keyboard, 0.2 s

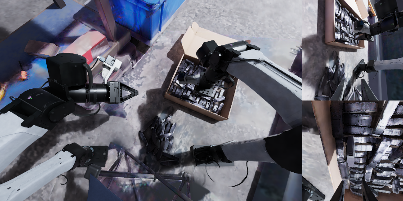R 227 502 193, 1 99 -10, 41 9 91, 29. L -62 368 141, 86 48 18, 51 -81 -28, 26. Camera 610, 0 96 29, 100 0 0

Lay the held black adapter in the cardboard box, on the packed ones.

R> d1 f3 s2
